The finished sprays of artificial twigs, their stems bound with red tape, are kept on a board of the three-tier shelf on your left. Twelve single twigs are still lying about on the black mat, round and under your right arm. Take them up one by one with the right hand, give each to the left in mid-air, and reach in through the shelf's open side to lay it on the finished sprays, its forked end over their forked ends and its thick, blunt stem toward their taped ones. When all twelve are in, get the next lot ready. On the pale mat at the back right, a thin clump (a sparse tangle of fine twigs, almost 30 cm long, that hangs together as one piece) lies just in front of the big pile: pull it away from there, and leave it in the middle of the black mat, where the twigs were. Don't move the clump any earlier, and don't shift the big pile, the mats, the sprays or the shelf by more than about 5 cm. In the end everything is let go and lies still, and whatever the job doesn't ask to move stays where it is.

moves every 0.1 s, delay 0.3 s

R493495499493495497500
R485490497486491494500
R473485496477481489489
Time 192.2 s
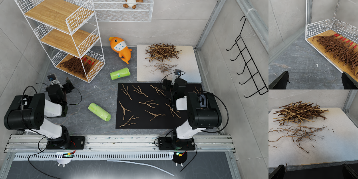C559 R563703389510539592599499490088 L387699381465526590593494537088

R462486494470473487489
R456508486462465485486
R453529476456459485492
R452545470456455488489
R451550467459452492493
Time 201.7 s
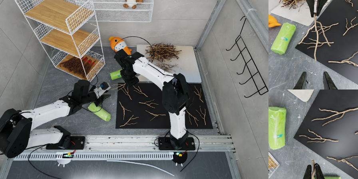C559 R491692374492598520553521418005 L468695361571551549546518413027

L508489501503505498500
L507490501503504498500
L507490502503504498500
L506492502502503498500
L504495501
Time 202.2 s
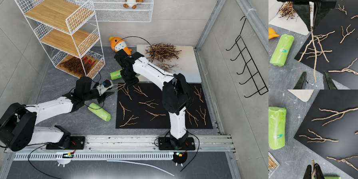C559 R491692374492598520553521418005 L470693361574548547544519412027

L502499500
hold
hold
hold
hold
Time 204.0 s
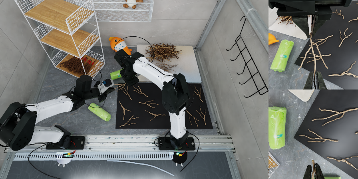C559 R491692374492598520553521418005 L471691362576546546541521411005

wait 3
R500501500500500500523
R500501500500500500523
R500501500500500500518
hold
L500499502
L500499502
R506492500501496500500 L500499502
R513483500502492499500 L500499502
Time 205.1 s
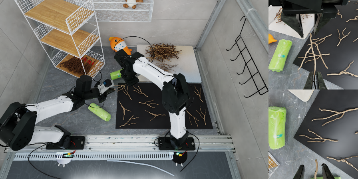C559 R491692374492598520553521418027 L472692361577547544540519410005

R515485497506481498500 L485499499501497500496
R514488494510472498500 L471499496501496500496
R512498490515462496506 L446501492500491499496
R506507491518455495506 L430506486498489499496
R500514494522451493506 L422512480495486498496
R494515496524449493500 L423515475493484497496
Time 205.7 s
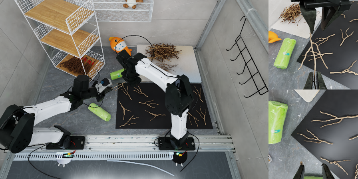C559 R495692371490597522571522434029 L464689363574544550546521414005

R490513498526449492500 L428519465492482496496
R489511500528449492500 L432521458491480494496
R489509501529450491505 L438524459490479492496
R489509501529451490505 L444527464489479489496
R488504503527459491505 L448530483488485487496
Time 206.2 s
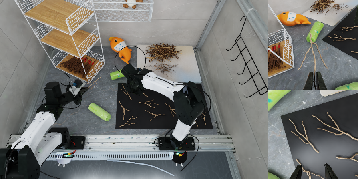C559 R498703364485593532598519492034 L427688359554540574573521435005

R488500505524466493500 L449529500490491485496
R489493508519478498500 L451523522494499487496
R491488509513487501500 L448507538501503493496
R492486509509494503500 L455494543508505500496
R494487506506497504500 L462488541511505503496
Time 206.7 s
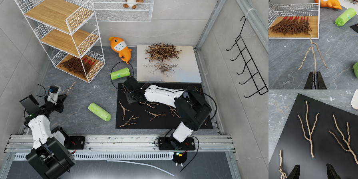C559 R497711361478587544590500544041 L398700356537548579591495460005

R495489505505499504500 L481490524509504503496
R496490504504499504500 L494494510506503501496
R497492502503500503500 L503495501504503499496
R499496501 L505496498503503498496
R500500499 L505497498502502498496
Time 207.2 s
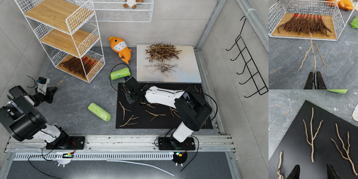C559 R495708363474584549588499548041 L385699368538544581590500457005

R501502499 L505498498501502498496
R501502499 L504499498
L503499498
L503500498
L502501498
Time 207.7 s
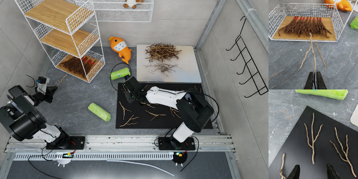C559 R495707363474583549588500548041 L385698369540543581590501456005

hold
hold
hold
L504502511
L507503523499501500496
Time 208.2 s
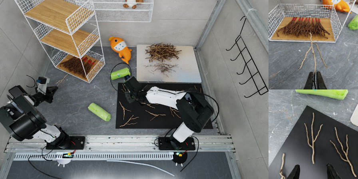C559 R495707363474583549588500548041 L386698368541542581589499455005

L512507544499503501496
L513511559497503502496
L511510573498501504496
L508506579499499506496
L507506579500498506496
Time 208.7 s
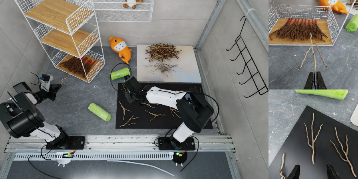C559 R495707363474583549588500548041 L392700377548543577586496449005

L508507578500498505496
L506508565499497504496
L505508553499497504496
L500506532499496503496
L497505518499496503496
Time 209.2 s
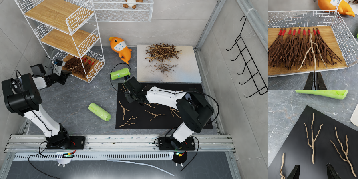C559 R495707363474583549588500548041 L399703405552546572582498443005

L496506509499496502496
L497506507499497502496
L498506507499497502496
L498506507499497502496
L499505506
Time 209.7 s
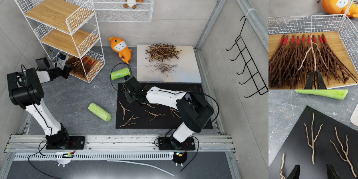C559 R495707363474583549588500547041 L399704412550547573582499443005

L500502504
L499499503
L499498503
L500498502
hold
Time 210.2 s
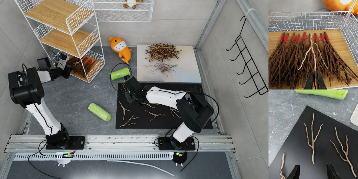C559 R495708363474583549588500547041 L399705413548549573584499445005

hold
hold
hold
R499506501500502500500 L503507504
R498512503500505500500 L505514510500502499496
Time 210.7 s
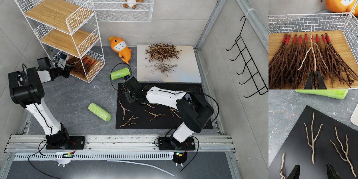C559 R495708363474583549588500547041 L399705413548548574584500446005

R497523505500508500500 L505518510
R496532507500510501500 L503518508
R498533506501508501500 L501509503
R499529505502506502500 L500501502
R498520505503504503500 L500498501501501500514
R496513506503502503500 L500498500501501500512
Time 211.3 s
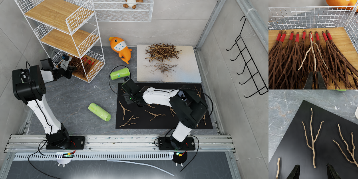C559 R494717364479585549591499541041 L400712416549549572583499444005

R496506506503501503500 L501499500500501500510
R498504504
R500504501 L494494488
R501504501 L487487478
R502504500 L486477460500502500500
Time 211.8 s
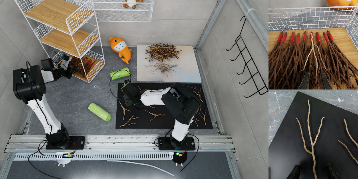C559 R494721365479583551592500539041 L400711417549548573583500444016

R502504500 L486466445502502501500
R502504500500501499488 L507461438504505502500
R502504499499501499488 L527464437505508503500
R503504498499500498473 L549474438505511503500
R504504498499500498480 L561481440505512503500
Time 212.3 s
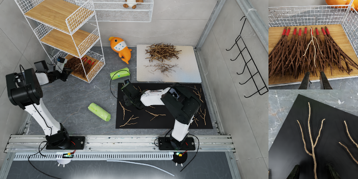C559 R493722365478582553592501538037 L395704404547548574584502445016

R504504497498500498479 L568485442505512503505
R504504497498500498489 L565486443505509503505
R504504497498500498495 L560489446505506504505
R504504497 L556492447505503504500
R504490498498497497500 L554496448504501503500
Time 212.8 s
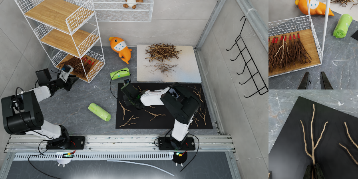C559 R493721366477582553593501538005 L419694381557545569573511432020

R504476498497494496496 L551499449503499503500
R501461501495480493496 L547503452501497503500
R498449504494466492496 L543508454499494503500
R491444510496454495496 L530512464498491503500
R486446509497446498496 L517514475498488504500
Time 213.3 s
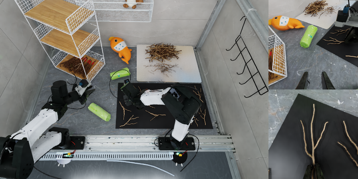C559 R495719365481587546589496545005 L451687355568538563559524422022

R485455504498440500496 L498512495498485503500
R485461501499437502496 L488511505498485503500
R484468500501436506496 L484510509499488502500
R484472499502435508496 L487509507499491502500
R484472499505435513496 L490508504499494501500
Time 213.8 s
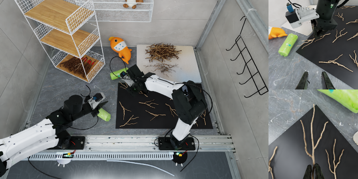C559 R495704371468591527556495583005 L462687344568539563558525422022

R483470500507436518496 L491508503499495501500
R484469499509438522496 L493506502499496501500
R485469499510441525496 L495504502
R486472497510449526496 L498501501
R488473495509457525496
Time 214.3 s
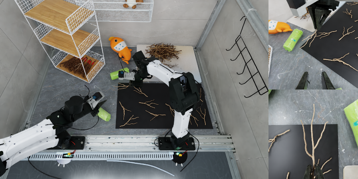C559 R494700374452588497489497599005 L459690345562541566563525426022

R490477492507471520496
R490478493505482516496
R491480495503490512496
R491481499503495510496
R491482501502497509496
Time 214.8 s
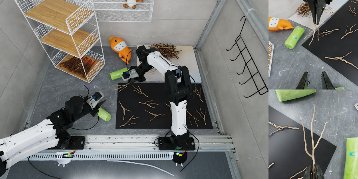C559 R492697375443579478447485584005 L458690346561541568564525427022

R492483502502498508496
R493484502502499507496
R495488502501500505496
R498493501501500503496
R499495501
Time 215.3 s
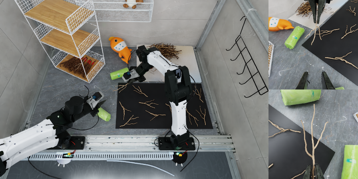C559 R491694374439575476444481581005 L458690346561541568564525427022

R500496501
R500497501
R500497501
R500497501
R500497501
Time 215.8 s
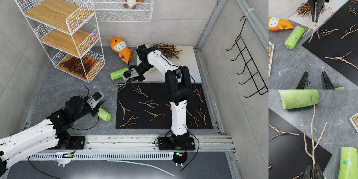C559 R490693374437574476445479581005 L458690346561541568564525427022

R500497501
R500498500
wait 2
R500502500
R501503499
R501503499
R501503499 L506498511499506501500
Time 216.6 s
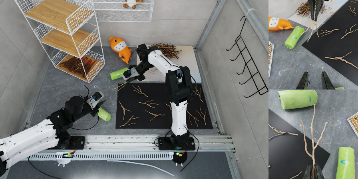C559 R490692375436574477445478580005 L458690346561541568564525427022

R501503499 L513495522498511502500
R501503499 L526491535499516501500
R501503499 L541480540502522498500
R501503499 L545472533506520495500
R501502499 L541470525508516493500
R501502500 L529471514509511493500
L518479508507507495500
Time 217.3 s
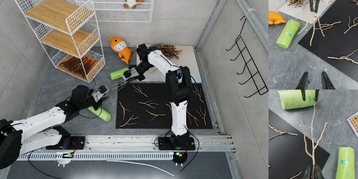C559 R490692375436574477445478581005 L465695358565553554552520417022

L511483504506505496500
L509485504505504496500
L509486504505503497500
L508487504504503497500
L507488503503502498500
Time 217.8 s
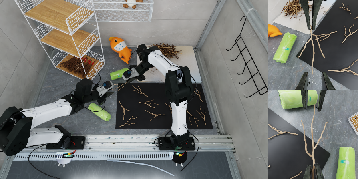C559 R490692375437574477445478581005 L469693360570549553549521415022

L505491502502502498500
L503496500
hold
hold
hold
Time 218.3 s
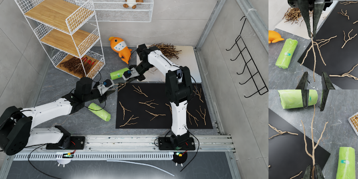C559 R490692375437574477445478580005 L471689361572545553547523415022

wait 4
L501502501500500500496
L502503502
L502503502500500500491
L501500502501499500493
L501498501
L500498502
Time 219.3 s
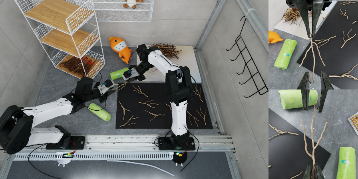C559 R490692374437574477445478581005 L472690361572546552547523415016

L499498502
L498499502
L498499502500499500487
L498500502500499500487
R499500502
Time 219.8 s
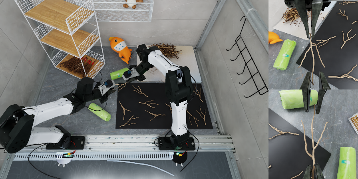C559 R490692374437574477445479581005 L472690361573545552546523415013

R499500502
R499500502
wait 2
R499500501500500500524
R499500501500500500524
R499500501500500500517
hold
R500498498
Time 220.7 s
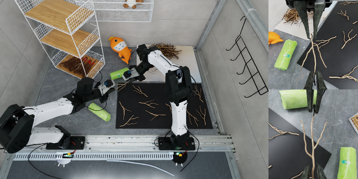C559 R490692375437574477445478581027 L472690361572545552547524415005

R500498498
R509489500499502499500
R517479502498504498500
R517481497496513493505 L486500496500499500496
R514487489494521489505 L473501492499498500496
R504500476491533484508 L448503490499494499496
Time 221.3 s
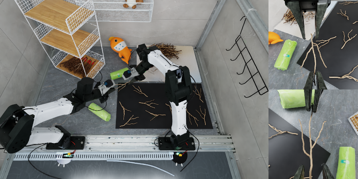C559 R492690376437574478447479582028 L472690361573545552547523415005

R494507472491541482505 L432507488497491499496
R486513473492549483508 L423512485495488499496
R483517480494554485506 L424515480493488499496
R485519485497559488509 L428520470492487497496
R485518490499562491506 L433523463490486496496
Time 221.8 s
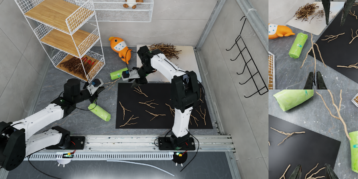C559 R493692366447584488475498597038 L450687362565541564560523424005

R485516491502564496508 L442526460489485493496
R484514492505565499506 L449526462489486491496
R485512491508565503508 L451529478488489488496
R485510492510565507506 L451529493489491487496
R488506497511557509506 L454522515493498488496
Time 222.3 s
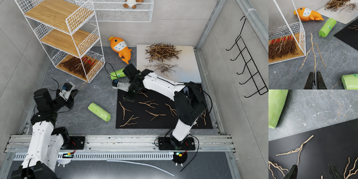C559 R487704351467593515545502589052 L413689354539540583585518451005

R491502501512550511500 L451508533500501492496
R495497509511535510500 L457496542506504499496
R499498510508523507500 L463492541508503502496
R502498510506513504500 L480489527509503504496
R501499508505508503500 L492491514506503502496
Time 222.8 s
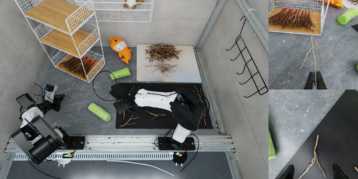C559 R482708345477590536583499555059 L394701359540547579590493458005

R501500506505505502500 L501494504504502500496
R501500505504503501500 L503496501502502499496
R500500503503501500500 L503497501
R499498502 L504498500
L503498500
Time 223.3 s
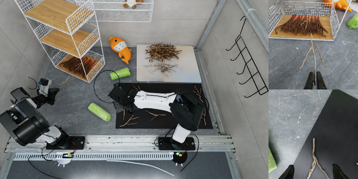C559 R482708348479588542589500545059 L388699366539543581590500457005

L502499500
hold
hold
L501501499
L501501499
